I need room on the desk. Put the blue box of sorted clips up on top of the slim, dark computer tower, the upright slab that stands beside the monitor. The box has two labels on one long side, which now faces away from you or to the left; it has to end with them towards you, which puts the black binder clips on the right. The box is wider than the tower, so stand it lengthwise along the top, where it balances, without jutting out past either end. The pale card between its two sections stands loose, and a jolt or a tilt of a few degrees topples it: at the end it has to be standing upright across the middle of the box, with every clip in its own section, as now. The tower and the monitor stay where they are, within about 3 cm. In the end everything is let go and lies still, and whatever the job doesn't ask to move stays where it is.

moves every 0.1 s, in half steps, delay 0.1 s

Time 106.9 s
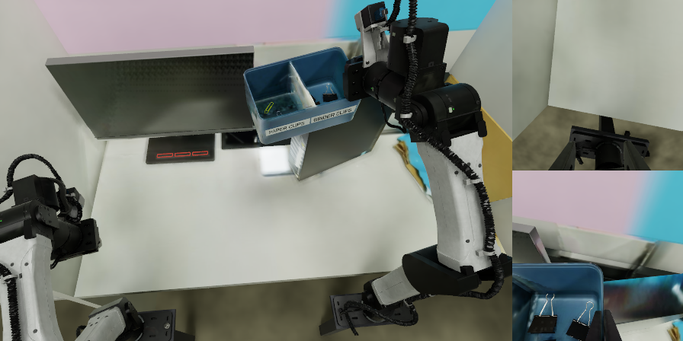C558 R546606373478543588596495526003 L400678305494598517596501527040

R553448527520494507498
R544456532518492507498
R546466540516492505498
R548466544516490505498
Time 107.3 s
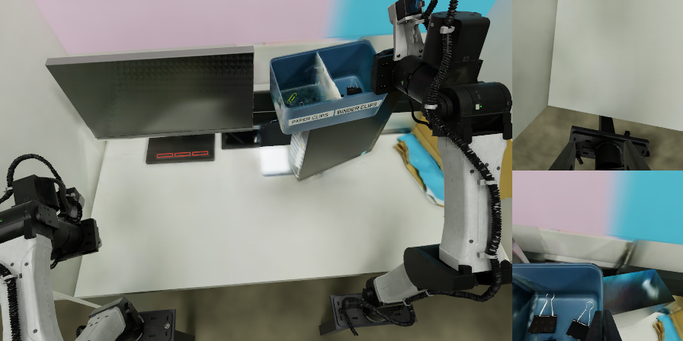C558 R558604374483541589598495521003 L400678305494598517596501527040

R536464540518490505498
R540466542518490503498
R540466546518486503498
R549464554520486503498
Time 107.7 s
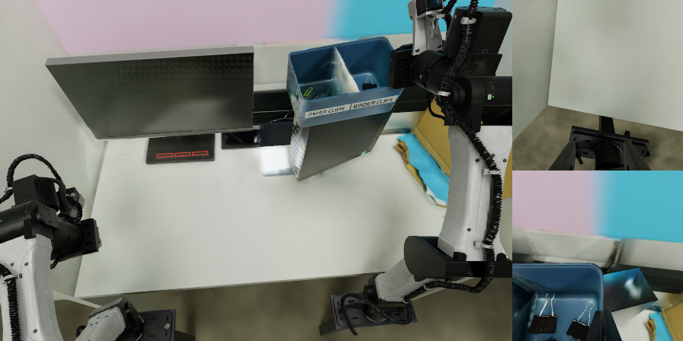C558 R568604378485542590598496518003 L400678305494598517596501527040

R551470559520484503498
R535476560518480503498
R523472559520476501498
R511470557520474501498
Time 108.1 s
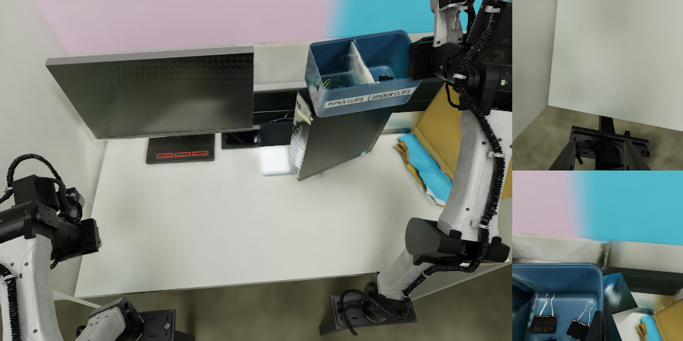C558 R578606384486542590598497517003 L400678305494598517596501527040

R507474552520474501498
R502480546518474501498
R498486544516476501498
R496486540516478501498
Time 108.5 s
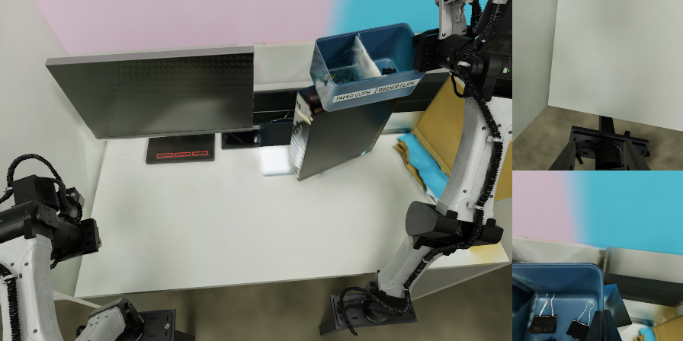C558 R581606390481540589597497522003 L400678305494598517596501527040

R496488536514482501498
R499486530514484501498
R501484528514486501498
R499480524514486501498
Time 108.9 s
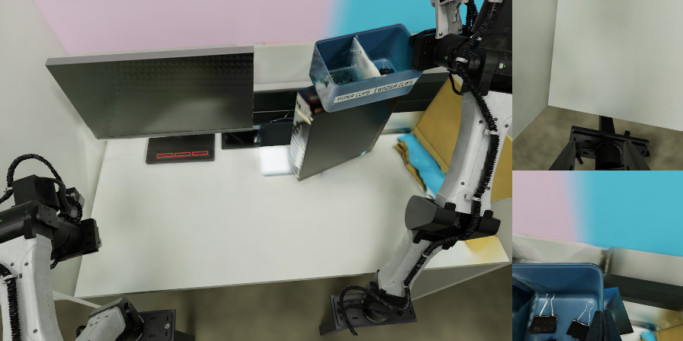C558 R581609393478541588597497526003 L400678305494598517596501527040

R499480522514488501498
R501484522514490501498
R503490522512492501498
R505494524510494500498
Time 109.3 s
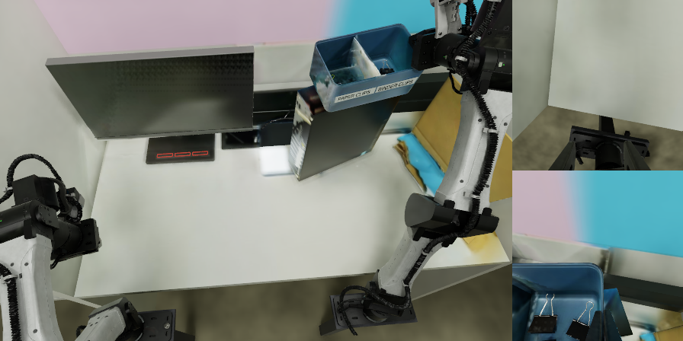C558 R581610394477542588597498526003 L400678305494598517596501527040

R507482522514494499498
R505474520516494499498
R505474520516494499498
R505474520516494499498
R505474520516494499498
R505474520516494499498
R503474520516494499498
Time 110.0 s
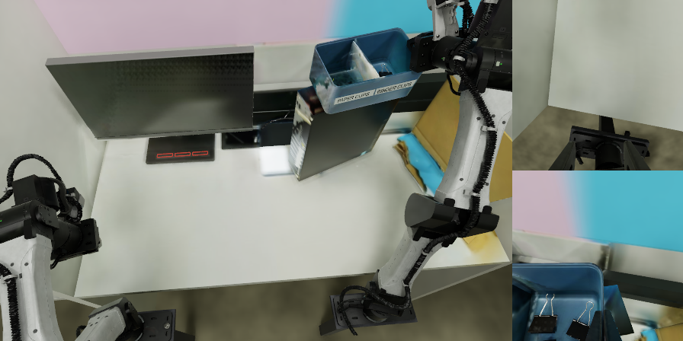C558 R582612395478544587597498526003 L400678305494598517596501527040

R501474518516494499498
R497474516514494499498
R495476512514494499498
R496478510512494499498
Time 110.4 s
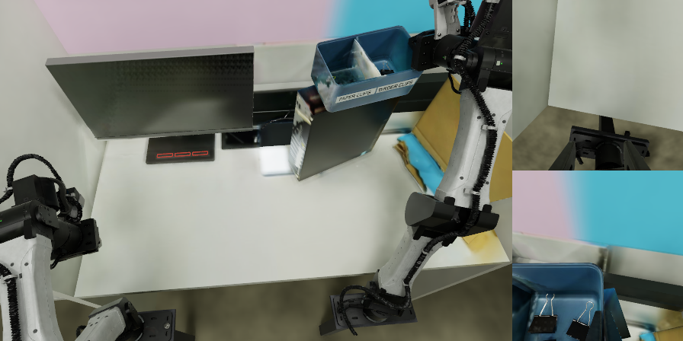C558 R583611396477542588597497526003 L400678305494598517596501527040

R496482510510494500498
R496484508510496500498
R498484508510496500498
R498484508510496500498
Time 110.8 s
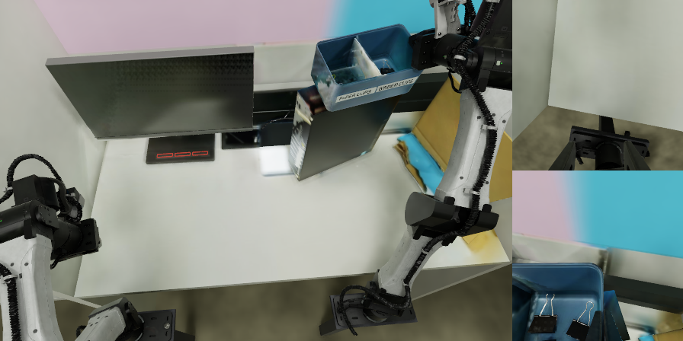C558 R583611397477541588596497526003 L400678305494598517596501527040

R496482506510496500498
R496480506510496500498
R496482504508496500498
R496482504508496500498
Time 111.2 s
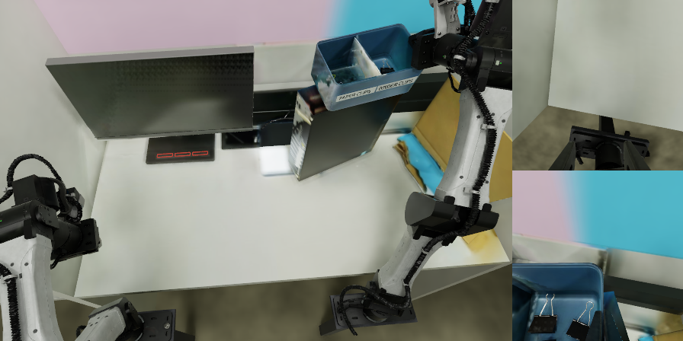C558 R583611397477541588596497526003 L400678305494598517596501527040

R496482504508496500498
R496484504508496500498
R496486506508496500498
R498488506506496500498
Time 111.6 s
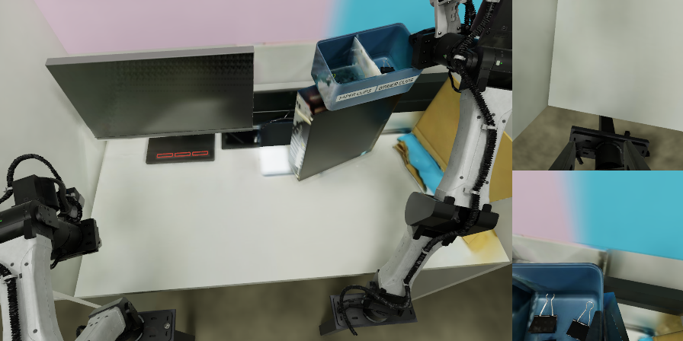C558 R583610397477541588596497527003 L400678305494598517596501527040

R498488506506496500498
R498488506506496500498
R498492504
R498492504
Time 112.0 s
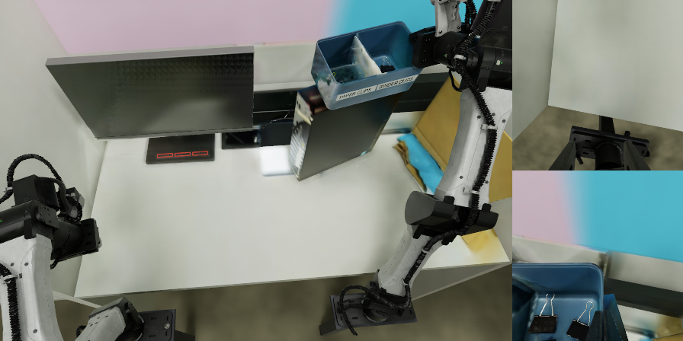C558 R582610397476540589596496527003 L400678305494598517596501527040

R498492504
R498494504
R498496502
hold
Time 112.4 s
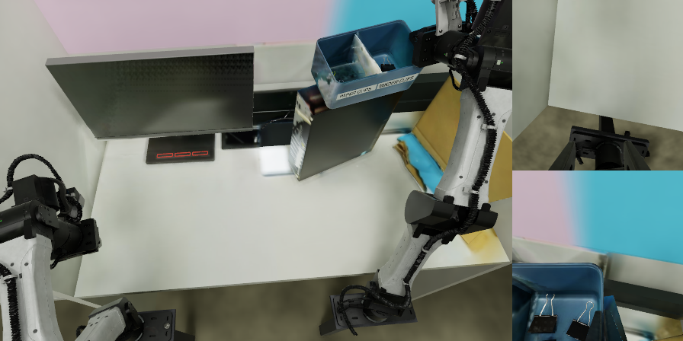C558 R582609397476539589596496527003 L400678305494598517596501527040

hold
R500502504
R500506508
R501514512500498502498
R503518518498498502498
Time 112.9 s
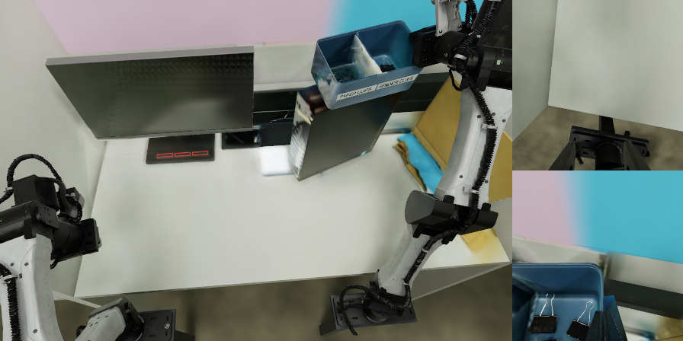C558 R583610398476540589596497528003 L400678305494598517596501527040

R503514518
R503516522500498500498
R505520524498498500498
R505524524
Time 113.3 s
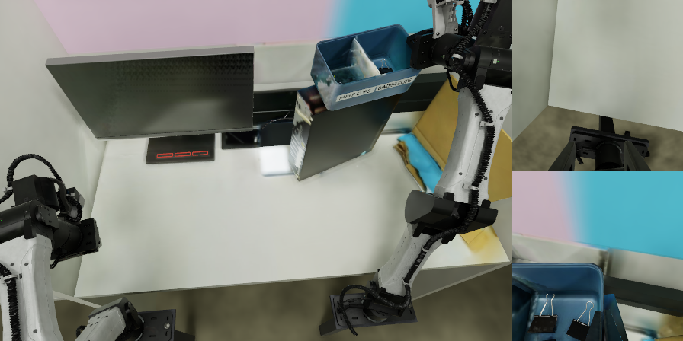C558 R583613399475542588596498528003 L400678305494598517596501527040

R505520522498500502498
R501514516
R503512516500500502498
R503516516498500502498
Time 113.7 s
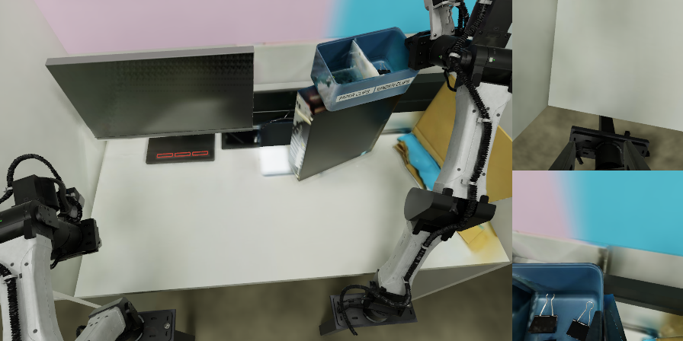C558 R583616401475543587596499528003 L400678305494598517596501527040

R503518516
R503518516496500502498
R503520514
R505524514494500500498
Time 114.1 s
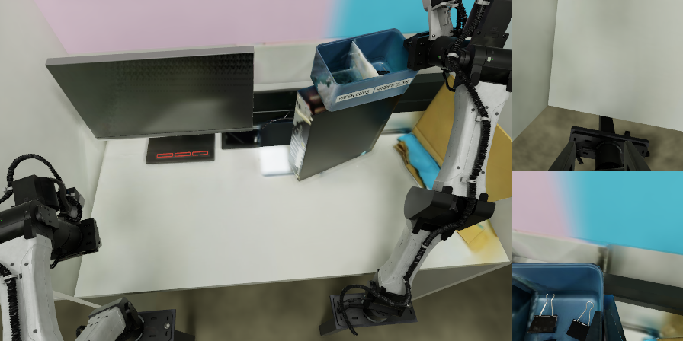C558 R584617402475544586596500528003 L400678305494598517596501527040

R505528512492500500498
R505532512492502500498
R505532512492502500498
R507534512492502500498
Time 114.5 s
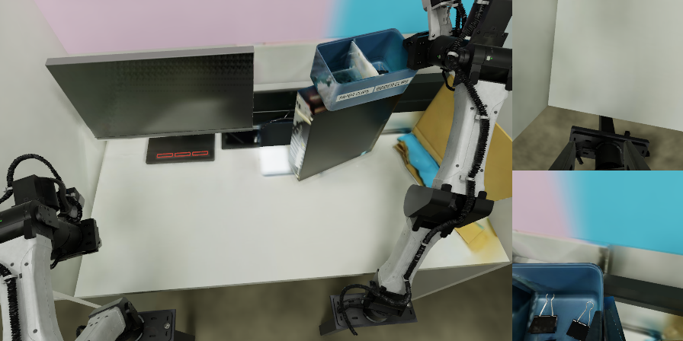C558 R584618403474544586596500529003 L400678305494598517596501527040

R507534512492502498498
R507534512492502500498
R506528508492502498514
R504522504494502498500
R504518502494502498520
R504514500496502498510
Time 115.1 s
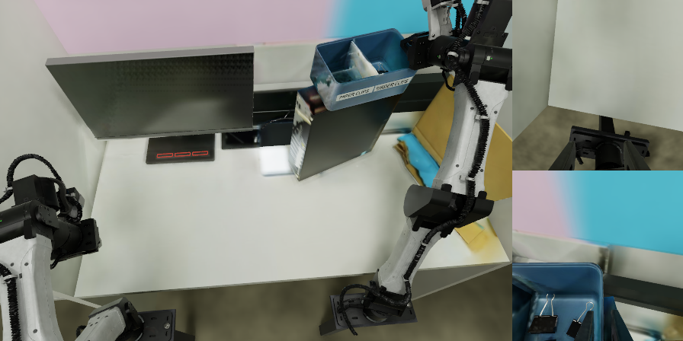C558 R584618403474544586596500529017 L400678305494598517596501527040

R500500494500502498520
R499486486502502496516
R495464474508502496508
R490440461514502495500
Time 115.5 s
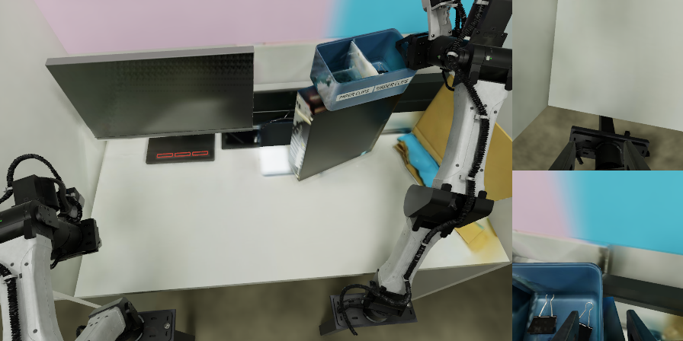C558 R584618403474544586596500529039 L400678305494598517596501527040

R486426449518502495500
R485418441520502493500
R483422439520502493500
R485436445516502495500
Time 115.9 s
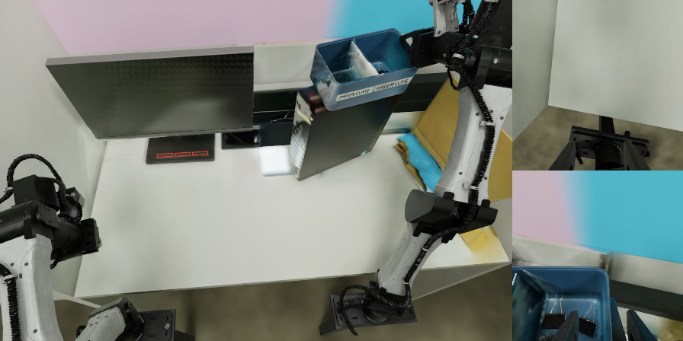C558 R582609398474538589596496529040 L400678305494598517596501527040

R488458457510502496500
R492472468508502496500
R495484476
R495488480
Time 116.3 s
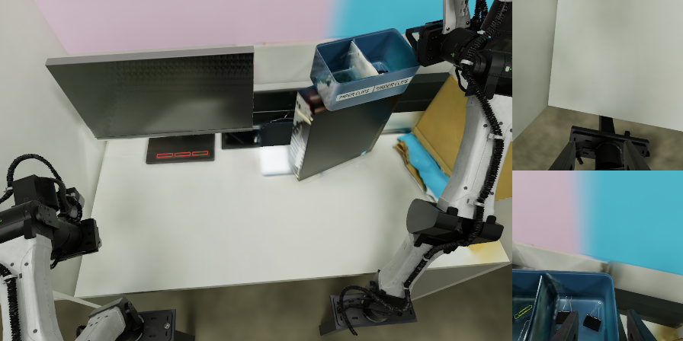C558 R581602392475532591596493529040 L400678305494598517596501527040

R497488484
R497488484
R497488484
R497488484
R497488484
R497488484
R497488484
R497488484
R497488484
R497488484
R497488484
R497488484
R497488484
R497488484
R497490484
R497488484
R497490484
R497492486
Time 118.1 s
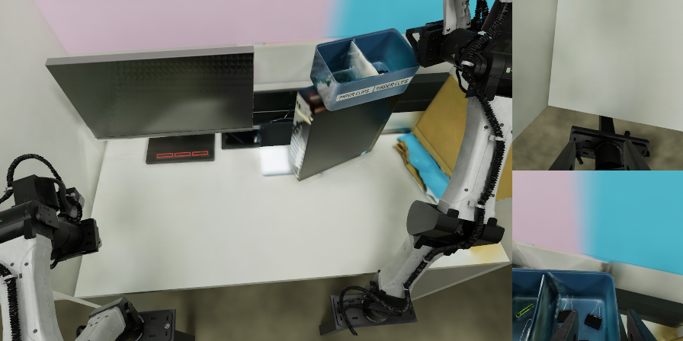C558 R581602392475532591596493529040 L400678305494598517596501527040

R497492488
R497494488
R499494488
R498494490
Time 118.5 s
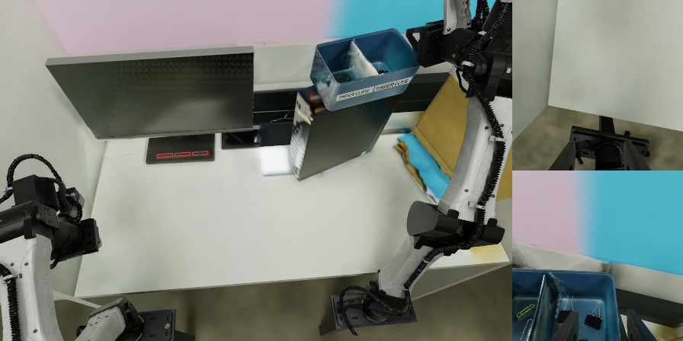C558 R580601391475532591595492529040 L400678305494598517596501527040

R496494490
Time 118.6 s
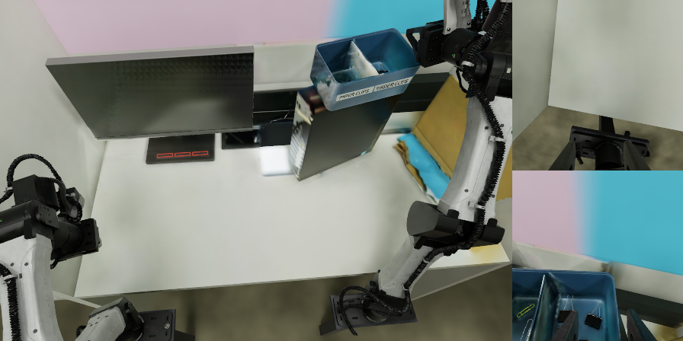C558 R580601391475532591595492529040 L400678305494598517596501527040

done
